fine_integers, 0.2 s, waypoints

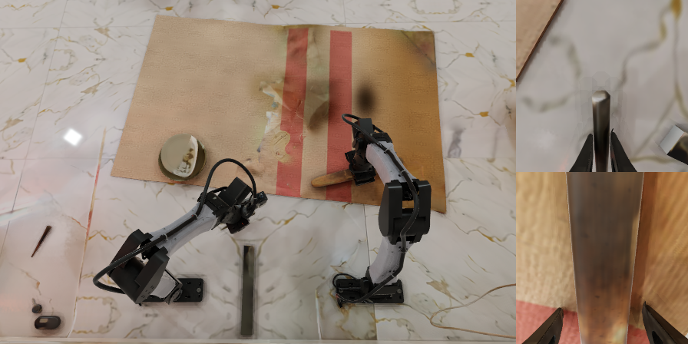R 381 -300 19, 0 -9 -100, -97 -24 2, 72. L 220 89 39, 7 -25 -97, -88 -48 6, 14. Camera -8 6 1112, 34 3 -94, 0 -100 -3
38136,-30047,1892,24215,-18933,895,7246,22011,8858,3899,25427,-14939,2832,1407

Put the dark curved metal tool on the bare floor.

38144,-30022,1886,24208,-18933,880,7232,22869,9440,6496,25433,-14226,4848,0
